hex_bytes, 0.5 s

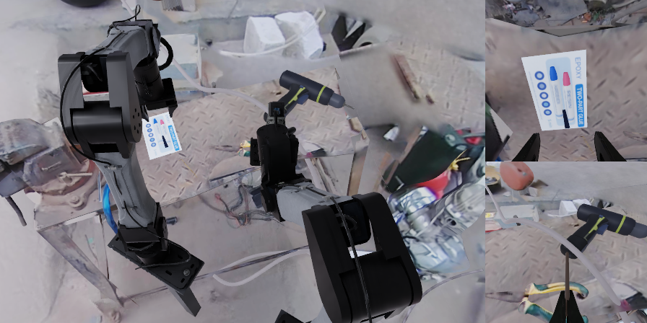R 69 664 487, 3 43 90, 100 -1 -2, 3. L -212 691 567, -1 100 2, 97 1 26, 55. Camera 771, 0 85 53, 100 0 0

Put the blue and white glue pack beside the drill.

800800800800800800FFF7FF8038B57F47E17EE64B
